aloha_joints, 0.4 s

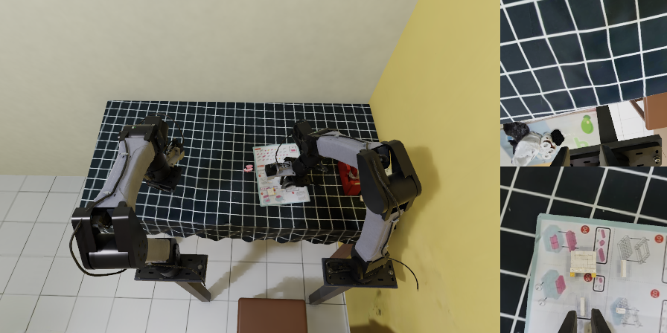R joints 25 106 67 -46 -26 -78, 273 -63 40, -13 44 -89, 97 25 -1, 13. L joints 3 74 63 -78 1 18, 201 293 137, -1 0 -100, -25 -97 0, 25. Camera -174 30 879, 52 2 -85, 3 -100 -1
[0.045, 1.299, 1.096, -1.362, 0.011, 0.307, 0.28, 0.441, 1.850, 1.175, -0.808, -0.462, -1.369, 0.14]

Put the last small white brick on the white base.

[0.045, 1.299, 1.096, -1.362, 0.011, 0.307, 0.28, 0.440, 1.826, 1.159, -0.814, -0.460, -1.369, 0.15]
